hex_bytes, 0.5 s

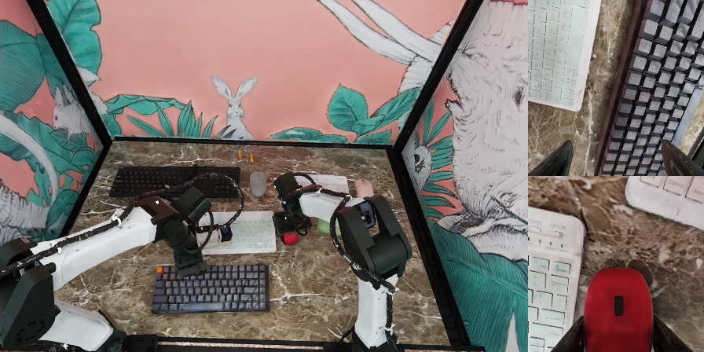R 95 850 479, -7 98 20, 97 2 26, 57. L -158 762 340, 19 98 5, 30 -1 -95, 81. Camera 869, 2 77 63, 100 -2 0

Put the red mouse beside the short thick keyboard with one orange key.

8217F4724803807800D198008008008008008001BF
